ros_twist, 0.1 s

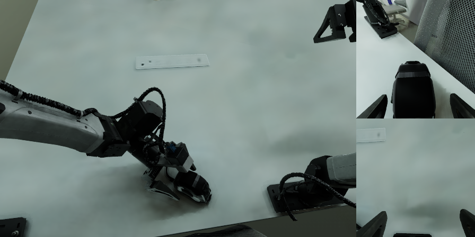R 278 -443 301, 44 2 -90, 2 -100 -2, 94. L 62 -71 55, -57 -71 -42, -79 62 2, 82. Camera -90 1 566, 55 -14 -83, -14 -99 7

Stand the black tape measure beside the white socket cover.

right_twist: {linear: {x: 0.000, y: 0.000, z: 0.000}, angular: {x: 0.00, y: 0.00, z: 0.00}}
right_gripper: {position: 0.094}
left_twist: {linear: {x: -0.018, y: -0.016, z: -0.022}, angular: {x: 0.00, y: 0.00, z: 0.00}}
left_gripper: {position: 0.080}
